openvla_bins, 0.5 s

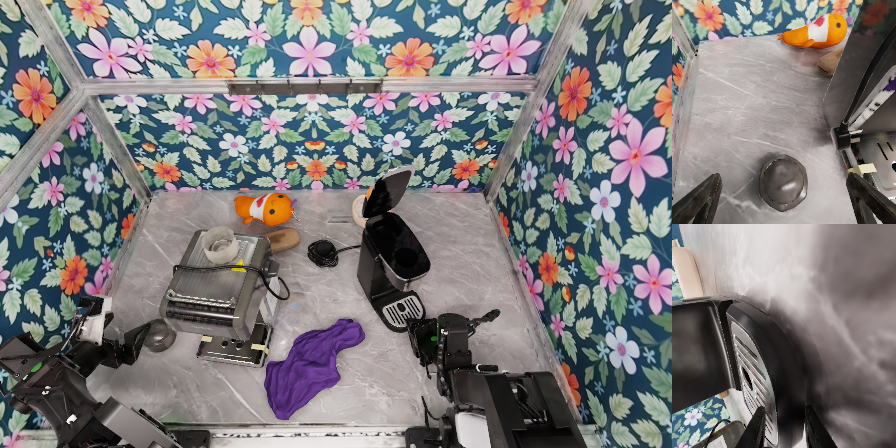R 190 259 920, -31 -18 94, 24 94 25, 25. L -453 214 794, 23 -37 90, 97 19 -17, 90. Camera 904, -1 -63 -78

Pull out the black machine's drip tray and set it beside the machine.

128 126 128 130 128 128 0 128 128 128 128 128 128 255
